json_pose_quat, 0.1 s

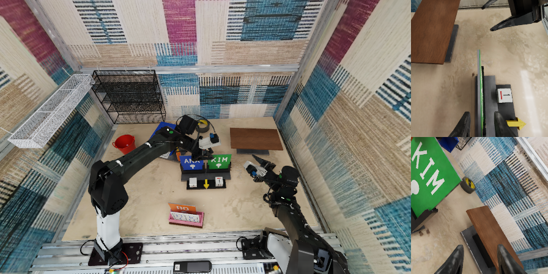R 318 -277 162, 88 46 -16, 41 -51 76, 41. L 341 -92 180, 1 -73 -68, -100 0 -2, 29. Camera -66 -59 784, 65 -1 -76, -3 -100 -1
{"right": {"position": [0.318, -0.277, 0.162], "rotation": [0.126, 0.594, 0.476, 0.636], "gripper": 0.041}, "left": {"position": [0.341, -0.092, 0.180], "rotation": [0.278, 0.647, -0.649, 0.289], "gripper": 0.029}}

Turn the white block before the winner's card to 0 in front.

{"right": {"position": [0.295, -0.254, 0.148], "rotation": [0.062, 0.672, 0.478, 0.562], "gripper": 0.048}, "left": {"position": [0.338, -0.082, 0.194], "rotation": [0.276, 0.645, -0.650, 0.294], "gripper": 0.030}}
